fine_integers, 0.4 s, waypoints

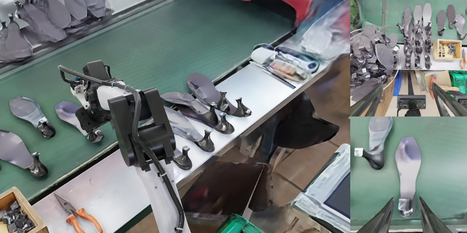R 561 -390 58, 57 -1 -82, -2 -100 0, 46. L 273 272 339, 49 -1 -87, 1 -100 2, 92. Camera -192 16 878, 51 -51 -69, -69 -72 1
56113,-38978,5760,29917,-233,9292,4570,27331,27155,33913,30266,192,7898,9180

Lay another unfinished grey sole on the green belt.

53164,-39673,11167,29954,-239,9263,4604,27342,27153,33935,30261,194,7915,9180
